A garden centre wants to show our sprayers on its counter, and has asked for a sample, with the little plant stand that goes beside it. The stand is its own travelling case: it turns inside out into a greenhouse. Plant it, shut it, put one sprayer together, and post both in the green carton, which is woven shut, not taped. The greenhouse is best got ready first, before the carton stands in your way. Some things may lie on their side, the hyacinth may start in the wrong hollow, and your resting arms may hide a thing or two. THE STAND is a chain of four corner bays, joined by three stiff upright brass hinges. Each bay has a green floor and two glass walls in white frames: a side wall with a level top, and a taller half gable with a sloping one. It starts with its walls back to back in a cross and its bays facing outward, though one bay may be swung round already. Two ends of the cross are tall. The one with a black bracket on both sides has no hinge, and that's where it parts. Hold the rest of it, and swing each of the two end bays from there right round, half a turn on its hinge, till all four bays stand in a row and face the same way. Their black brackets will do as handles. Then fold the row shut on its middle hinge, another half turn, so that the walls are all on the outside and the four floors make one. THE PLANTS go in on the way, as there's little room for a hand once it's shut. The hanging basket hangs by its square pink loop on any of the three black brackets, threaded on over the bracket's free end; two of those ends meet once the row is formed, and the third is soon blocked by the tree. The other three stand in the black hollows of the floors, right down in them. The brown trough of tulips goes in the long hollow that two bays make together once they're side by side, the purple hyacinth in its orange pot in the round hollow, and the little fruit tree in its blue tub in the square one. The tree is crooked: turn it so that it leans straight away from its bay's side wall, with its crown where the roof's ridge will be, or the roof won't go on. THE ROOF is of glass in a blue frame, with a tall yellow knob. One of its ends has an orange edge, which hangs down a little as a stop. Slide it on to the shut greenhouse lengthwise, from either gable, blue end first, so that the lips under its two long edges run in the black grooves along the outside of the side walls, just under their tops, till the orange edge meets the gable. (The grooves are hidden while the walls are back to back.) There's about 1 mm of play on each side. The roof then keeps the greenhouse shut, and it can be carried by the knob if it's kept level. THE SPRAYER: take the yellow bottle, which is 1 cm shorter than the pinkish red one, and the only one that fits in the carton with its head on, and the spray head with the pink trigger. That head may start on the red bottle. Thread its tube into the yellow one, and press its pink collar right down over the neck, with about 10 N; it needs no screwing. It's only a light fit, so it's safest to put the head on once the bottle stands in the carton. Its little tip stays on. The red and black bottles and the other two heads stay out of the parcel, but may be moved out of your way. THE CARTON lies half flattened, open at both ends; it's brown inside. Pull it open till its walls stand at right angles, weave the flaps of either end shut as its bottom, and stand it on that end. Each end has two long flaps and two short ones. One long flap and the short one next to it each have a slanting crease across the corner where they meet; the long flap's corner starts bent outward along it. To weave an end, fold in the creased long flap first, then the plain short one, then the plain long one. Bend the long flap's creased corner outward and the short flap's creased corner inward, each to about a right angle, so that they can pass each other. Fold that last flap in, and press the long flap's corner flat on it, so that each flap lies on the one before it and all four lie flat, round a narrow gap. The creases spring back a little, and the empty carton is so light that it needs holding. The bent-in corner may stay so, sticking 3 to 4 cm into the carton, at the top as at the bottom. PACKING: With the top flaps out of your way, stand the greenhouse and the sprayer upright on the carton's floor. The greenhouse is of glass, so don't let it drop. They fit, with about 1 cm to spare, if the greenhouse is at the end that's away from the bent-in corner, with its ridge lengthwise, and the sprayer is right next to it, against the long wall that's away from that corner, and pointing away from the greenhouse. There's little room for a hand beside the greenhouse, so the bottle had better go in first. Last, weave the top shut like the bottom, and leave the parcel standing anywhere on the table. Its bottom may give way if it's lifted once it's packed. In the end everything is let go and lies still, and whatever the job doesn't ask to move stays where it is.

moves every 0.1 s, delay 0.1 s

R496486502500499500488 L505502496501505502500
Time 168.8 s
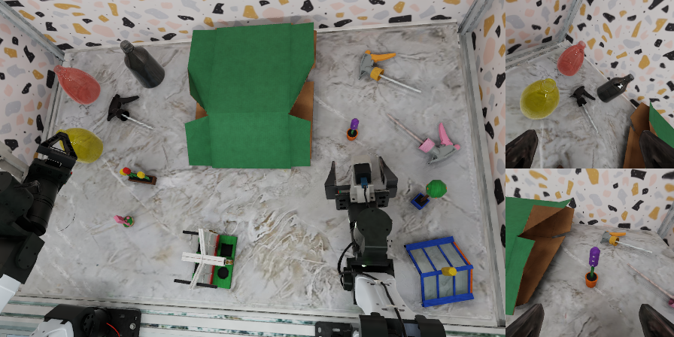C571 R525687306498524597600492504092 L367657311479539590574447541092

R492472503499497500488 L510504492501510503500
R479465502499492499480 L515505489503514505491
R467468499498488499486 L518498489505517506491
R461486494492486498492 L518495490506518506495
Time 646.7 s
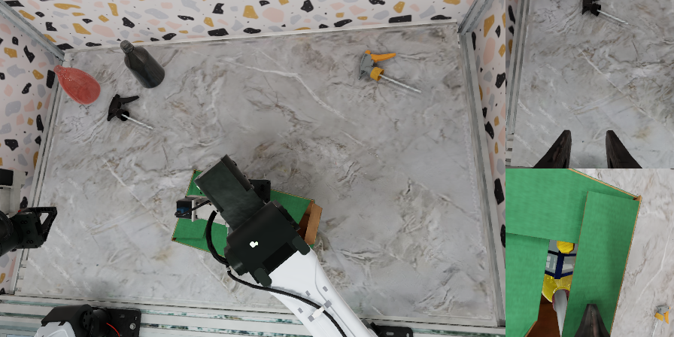C571 R470658280471590534508467594000 L369657278499584554600501501032

R500488490497500499500
R501480490497500499500
R500476491497500499500
R502488490496500498500
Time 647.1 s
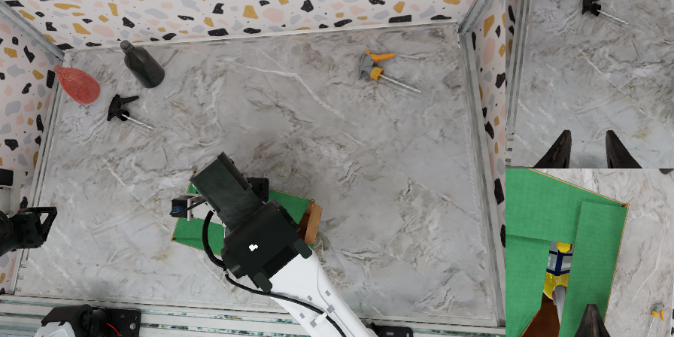C571 R469651280470589535509466594000 L369657278499584554600501501032

R502501490495500497500
R503509489494500497500
R501509491495500497500
R500507493496500498500
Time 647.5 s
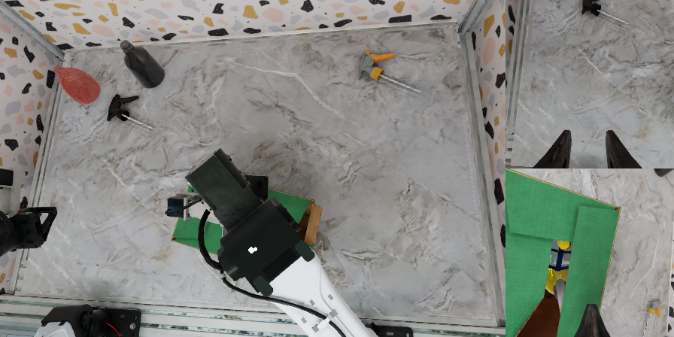C571 R470649279471589534508467594000 L369657278499584554600501501032

R499506493496500499500
R499505494497500499500
R499505494497500499500
R499505494497500499500
R499505494497500499500
R499505494497500499500
R499504494
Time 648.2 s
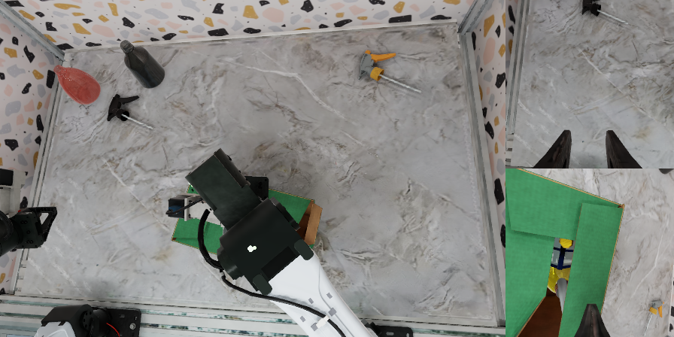C571 R470650279471590533508468594000 L369657278499584554600501501032

R499503496
R499503497
R499502498
R499502498
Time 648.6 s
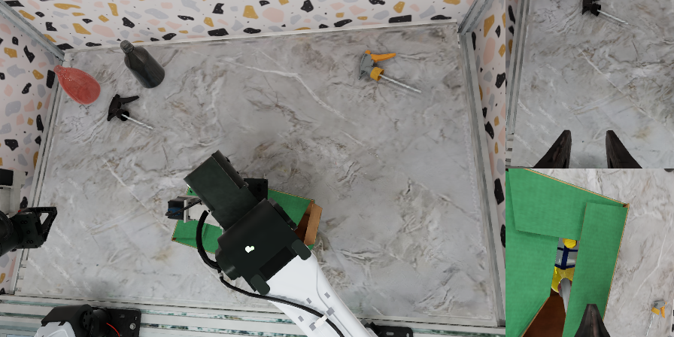C571 R470650278472591531508469595000 L369657278499584554600501501032

R499502499
R499502499
R500502499
R500501499
R499501498
R500501498
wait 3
R506488494
R513476490
R527475488
R538484487
R546494485
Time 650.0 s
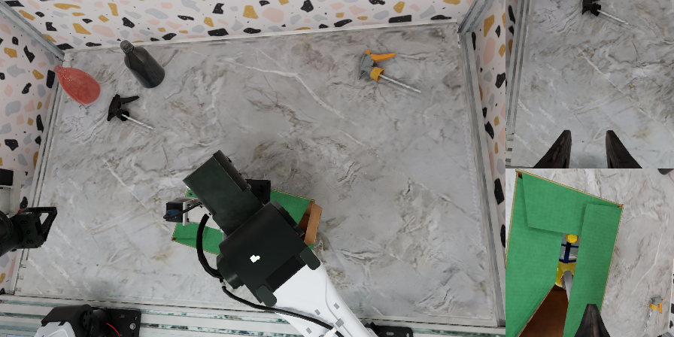C571 R475644276472590532509470595000 L369657278499584554600501501032

R548497484
R546499483499497499500
R543502485499496499500
R542502484499495499500
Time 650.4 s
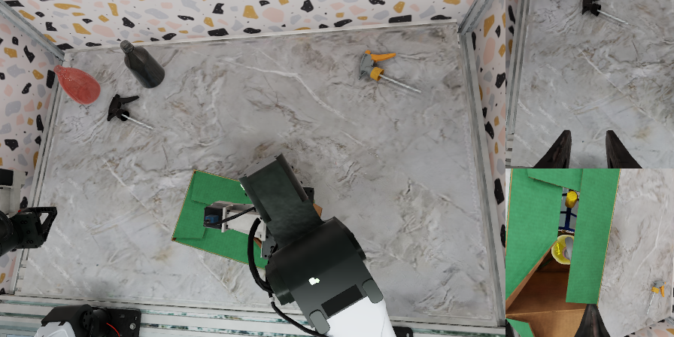C571 R490643272473590533513469594000 L369657278499584554600501501032

R542502484499494500500
R540502484499494500500
R539507484499493500500
R537511484499492500500
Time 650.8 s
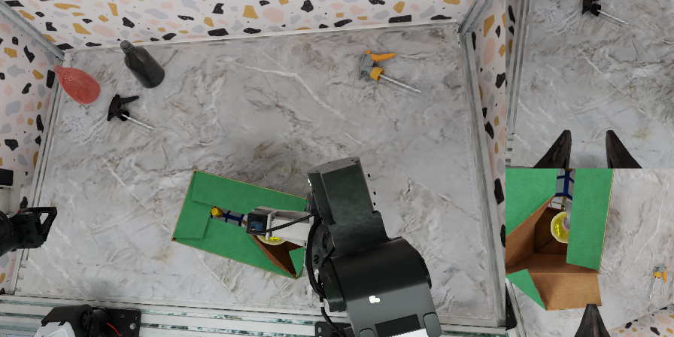C571 R505642269474591533514469594000 L369657278499584554600501501032

R527512486499492500500
R507521494499491500500
R489530501500491501500
R485531505500493501500
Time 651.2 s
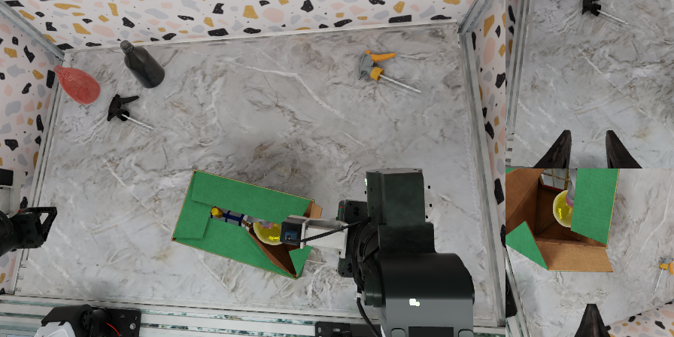C571 R512649266474592529511473596000 L369657278499584554600501501032

R477513510503496501500
R470495513505499502500
R463492513504500502500
R464494515503503501500
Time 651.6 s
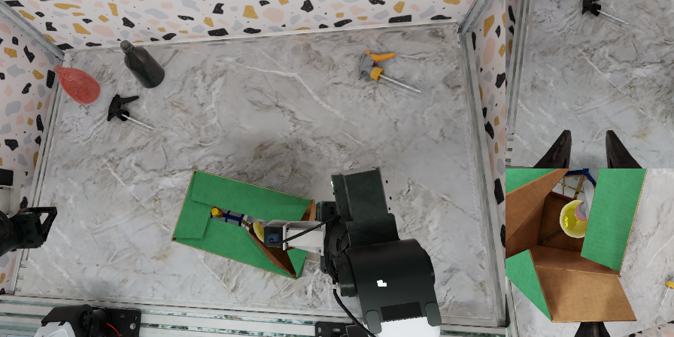C571 R502653268471592527504473596000 L369657278499584554600501501032

R466504515502505501500
R468511516503505501500
R476519515503505502500
R482527514503505502500
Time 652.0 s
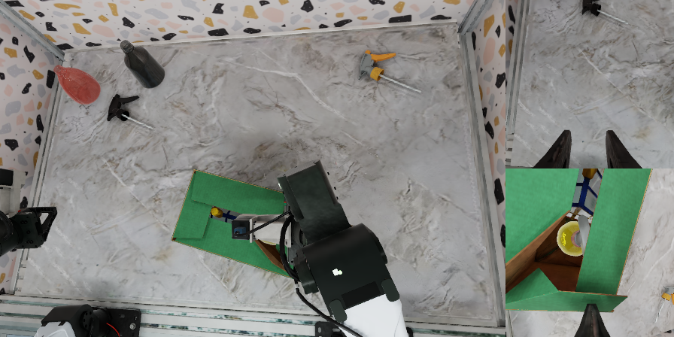C571 R491655271471592528504472596000 L369657278499584554600501501032

R491521512502504501500
R495511510503503501500
R497504508503502501500
R501494503
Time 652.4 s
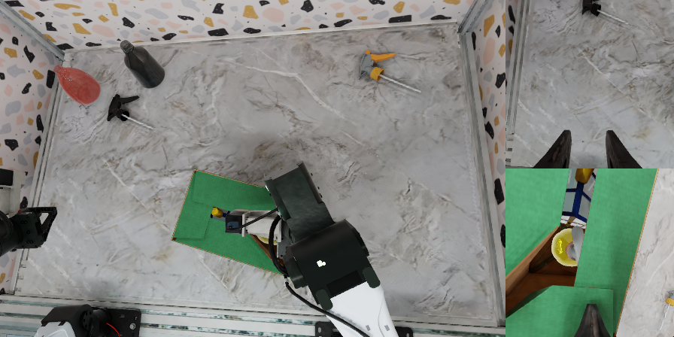C571 R489659273471591529507471596000 L369657278499584554600501501032

R504484499
R506476497
R507471495
R507482495
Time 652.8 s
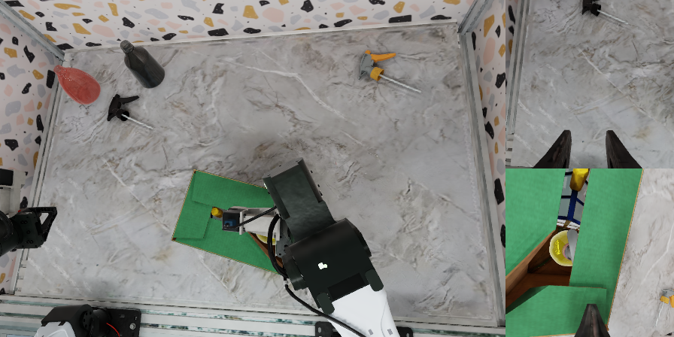C571 R489653274470590532508469595000 L369657278499584554600501501032

R506494495
R505502496498501498500
R504502498
R503500499
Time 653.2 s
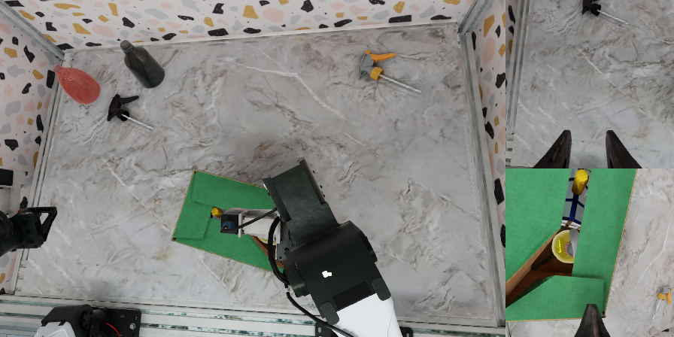C571 R490651272470590531507470595000 L369657278499584554600501501032

R503500500
R503500500
R503500501
R503500501
R503500500
R503500500
R502500500
R502500500
R502500500
R502500500
R502500500
R502500500
R502500500
hold
R498497491500505500500
R494494483500510500500
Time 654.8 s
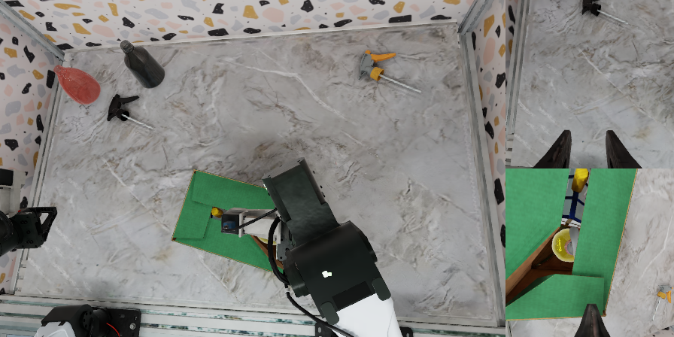C571 R490651272471591531508470595000 L369657278499584554600501501032

R490490472500518500500
R489487466500524500500
R491486465500530501500
R494484467500534501500
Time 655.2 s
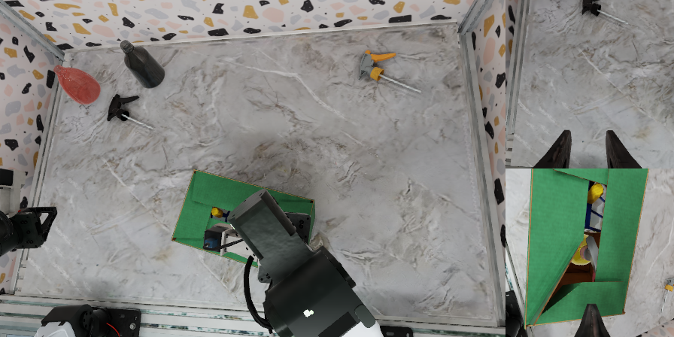C571 R483648261477591533520471594000 L369657278499584554600501501032

R496485469500536501500
R497487470501537501500
R501509483501530500500
R506528494501523499500
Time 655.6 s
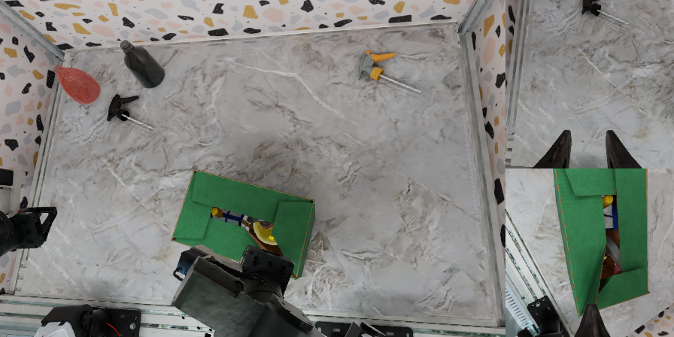C571 R477645249484591538542472586000 L369657278499584554600501501032

R510533503501516499500
R509523511503510501500
R508511518504506504500
R512503523504503504500
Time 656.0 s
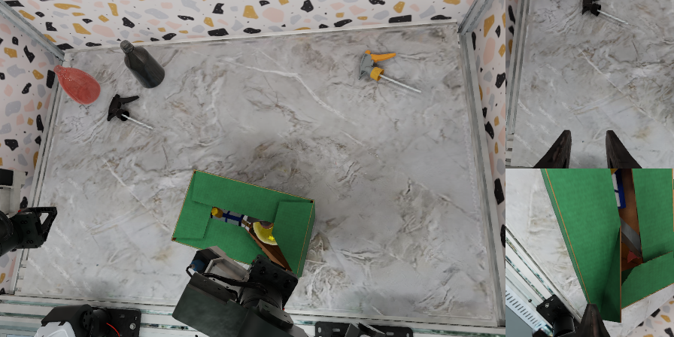C571 R481655249493593537552472581000 L369657278499584554600501501032

R515500525504501503500
R513504523503497502500
R512511520502495501500
R507520515502495500500
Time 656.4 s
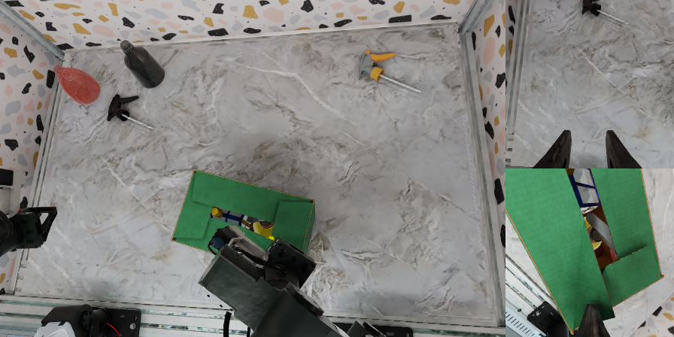C571 R487656256493592540558472576000 L369657278499584554600501501032

R502524511502494500500
R498517507502495501500
R498512505501496500500
R498511503499497498500
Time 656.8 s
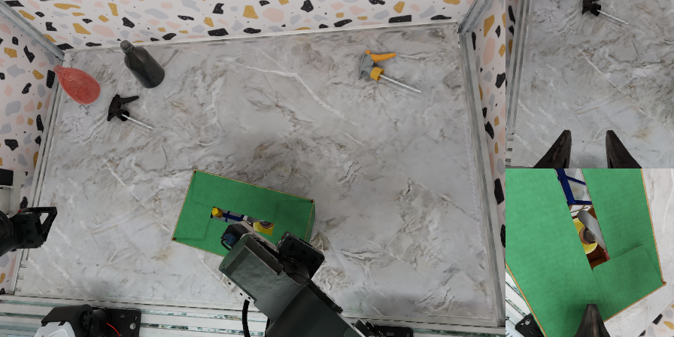C571 R489659259489590542557471577000 L369657278499584554600501501032

R499510502499498498500
R499501499499498498500
R499492497499498498500
R500480494499498497500
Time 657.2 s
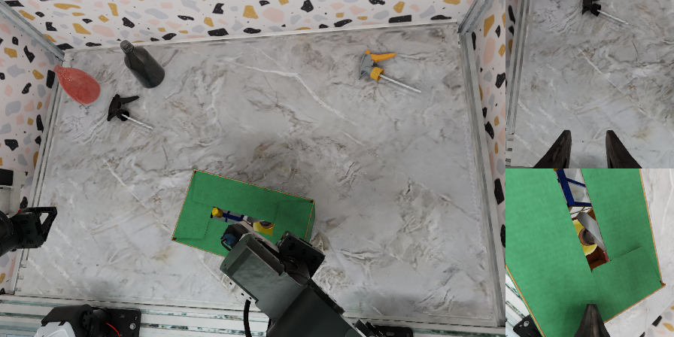C571 R489659259489590542556471577000 L369657278499584554600501501032

R502468492
R503466491
R506472492
R507487494499500497500
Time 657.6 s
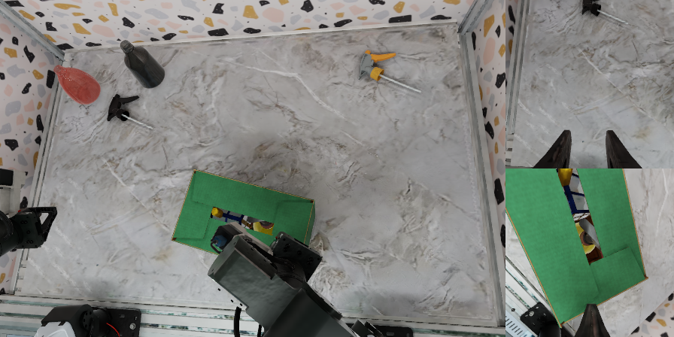C571 R488649257488590542555471578000 L369657278499584554600501501032

R506496496499500497500
R504500498
R502499500
R501498501
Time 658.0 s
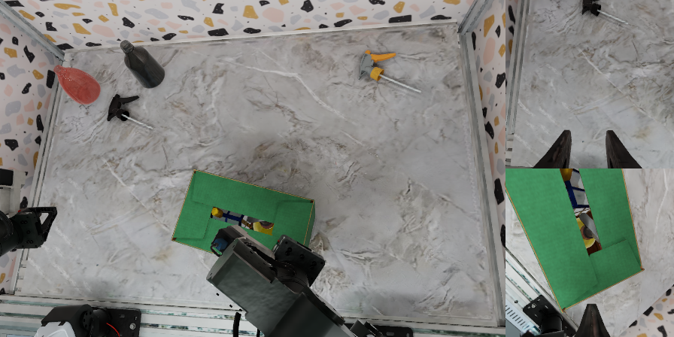C571 R490648256490591540554471579000 L369657278499584554600501501032

R500498501
R500498501
R500498502
R500498502
R500498502
R500498502
R500498502
R500498502
R499498501
R499498501
R499498501
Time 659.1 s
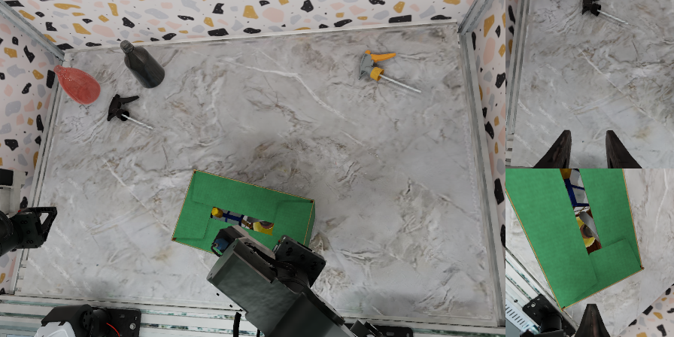C571 R490648256491591540554471579000 L369657278499584554600501501032

R499498501
R499498501
hold
hold
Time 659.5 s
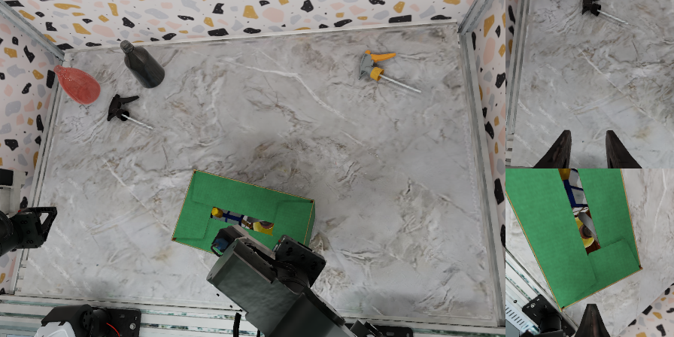C571 R490648256490591541555471578000 L369657278499584554600501501032

hold
R506501504500505502514
R514503507501510503507
R523505510501516506507
R529508511501520509500
R531509511501522510508
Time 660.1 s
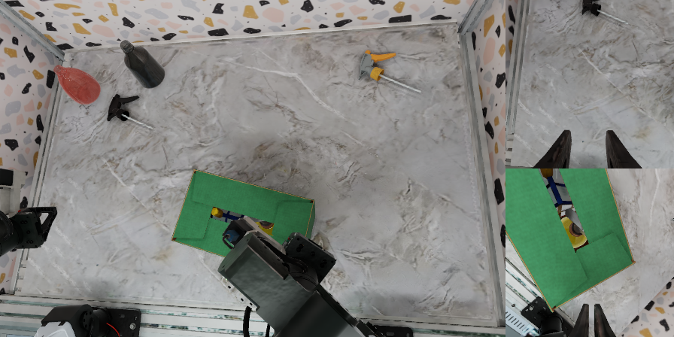C571 R496648259493590544565471570008 L369657278499584554600501501032

R529510512501522511506
R526510513501521512509
R526511513501521512506
R524510513502520512509
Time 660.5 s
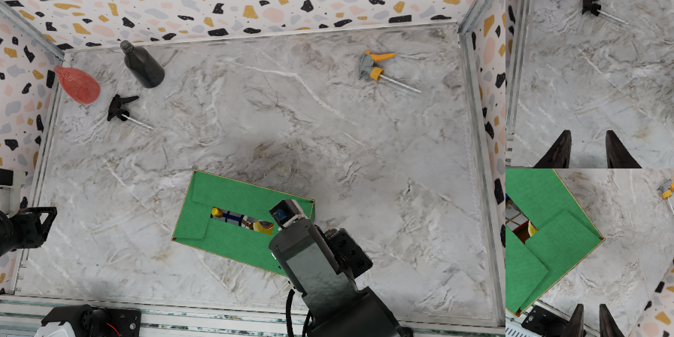C571 R508651262497588547583476550019 L369657278499584554600501501032

R524509514502520512506
R524509515502520513508
R524509515502520513505
R523510515503520513500
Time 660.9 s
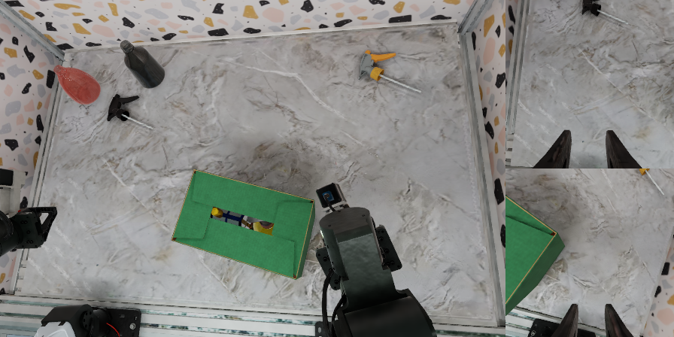C571 R518653265502587549594482530028 L369657278499584554600501501032

R520509514503518512500
R513507512503512510500
R510505511503510510500
R508506510503509509500
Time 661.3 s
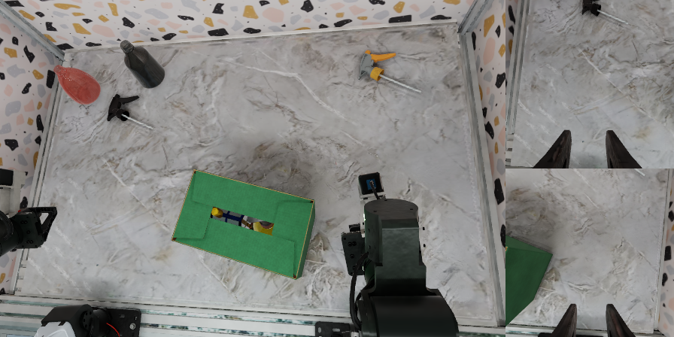C571 R527654269504586551599490509029 L369657278499584554600501501032

R509507509502509508500
R507507508502508507500
R505506507502506506500
R504506507502506506500
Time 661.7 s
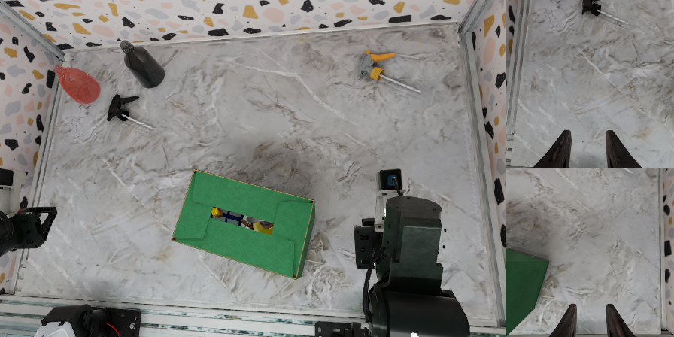C571 R530655270506585552600494500029 L369657278499584554600501501032

R504507507501506506500
R505507507501506506500
R505507507501506506500
R502507505501504505500
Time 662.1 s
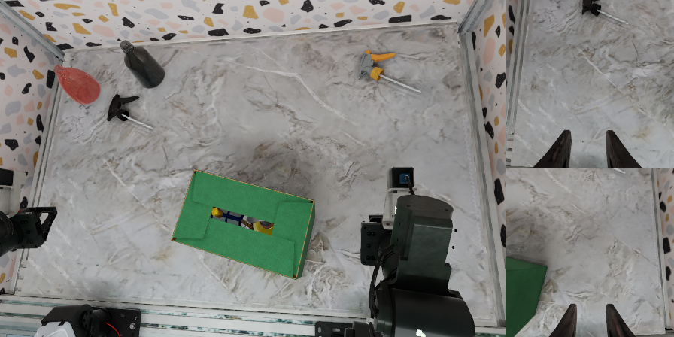C571 R533655271507585553600496494029 L369657278499584554600501501032

R500506504501502504500
R498505503500501504500
R498505503500501504500
R498505503500501504500
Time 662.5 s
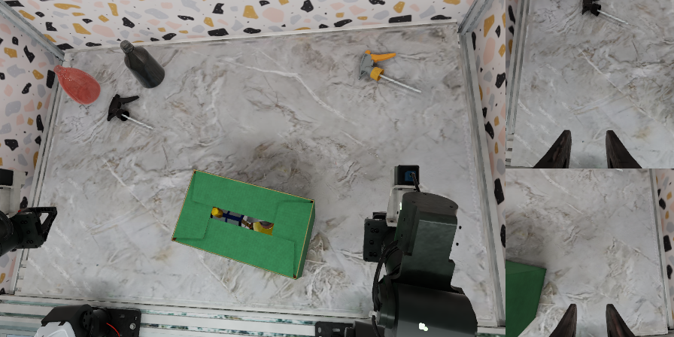C571 R533656272506585552600497492029 L369657278499584554600501501032

R498504502501501503500
R498504502501501503500
R498504502501500503500
R498504502501500503500
R498504502
R498504502
R498504502
R498504502
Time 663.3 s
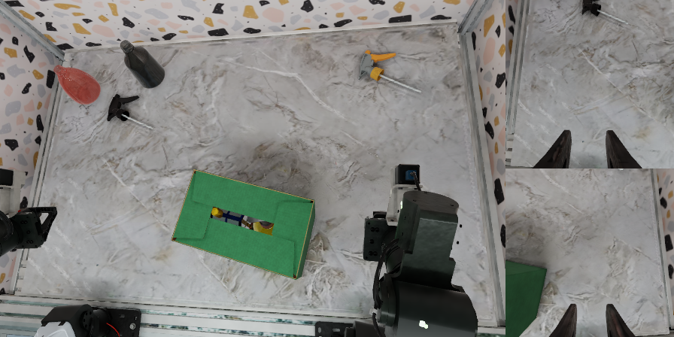C571 R533656272506585552600498492029 L369657278499584554600501501032

R498503502
R498502501
hold
hold
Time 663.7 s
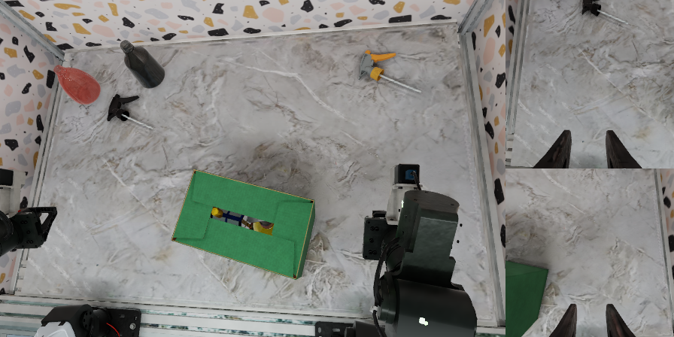C571 R533657272504585552600500492029 L369657278499584554600501501032

hold
hold
hold
hold
hold
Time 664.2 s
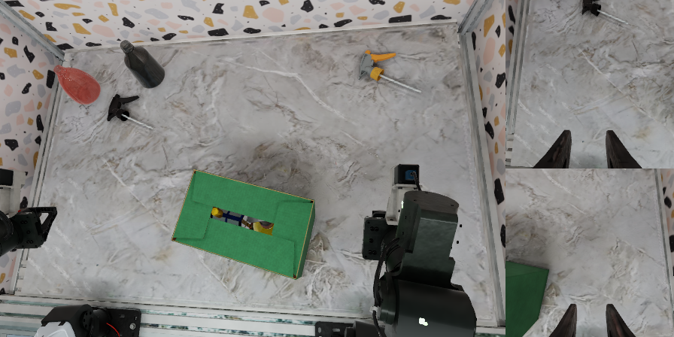C571 R533657272504585553600500492029 L369657278499584554600501501032

hold
hold
hold
hold
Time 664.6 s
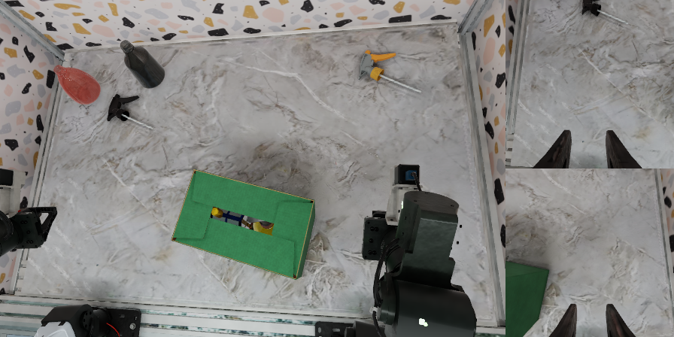C571 R533657272504585553600500492029 L369657278499584554600501501032

hold
hold
hold
hold
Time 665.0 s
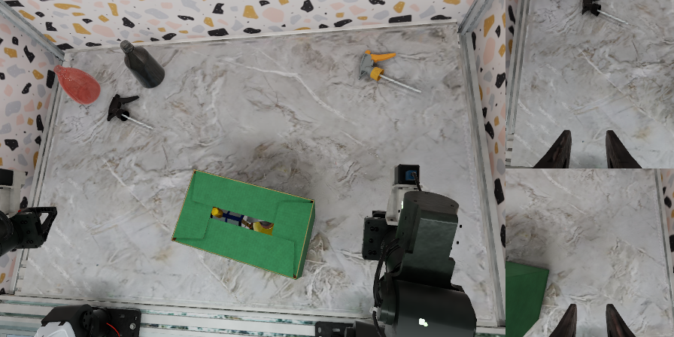C571 R533657272504585553600500492029 L369657278499584554600501501032

done
